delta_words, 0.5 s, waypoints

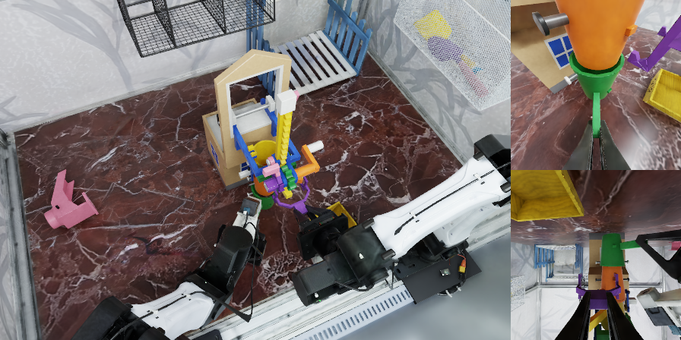R 101 709 321, -38 45 81, -91 1 -42, 21. L -4 793 333, 31 49 81, 93 0 -36, 9. Camera 857, 0 86 51, 100 0 0

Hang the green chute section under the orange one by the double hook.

R tipaway 0 close 21 L right 2 up 5 tipaway 1 close 9
